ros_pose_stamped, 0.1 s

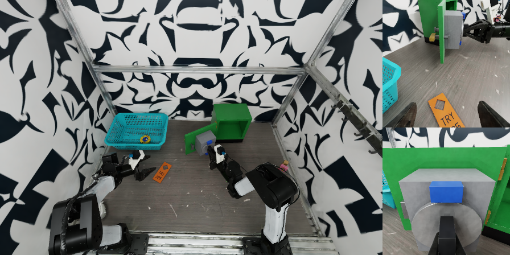R 410 -74 132, 86 52 -3, 52 -86 -1, 14. L 317 228 155, 49 -83 -27, -86 -51 0, 76. Camera -60 27 873, 65 0 -76, 2 -100 1
right_pose: {position: {x: 0.4104, y: -0.0744, z: 0.1319}, orientation: {x: -0.693, y: -0.190, z: -0.669, w: 0.190}}
right_gripper: {position: 0.0140}
left_pose: {position: {x: 0.3168, y: 0.2279, z: 0.1554}, orientation: {x: 0.692, y: -0.392, z: 0.526, w: 0.301}}
left_gripper: {position: 0.0757}

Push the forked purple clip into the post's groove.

right_pose: {position: {x: 0.4047, y: -0.1002, z: 0.1337}, orientation: {x: -0.672, y: -0.261, z: -0.640, w: 0.266}}
right_gripper: {position: 0.0088}
left_pose: {position: {x: 0.3169, y: 0.2279, z: 0.1552}, orientation: {x: 0.693, y: -0.391, z: 0.526, w: 0.300}}
left_gripper: {position: 0.0758}
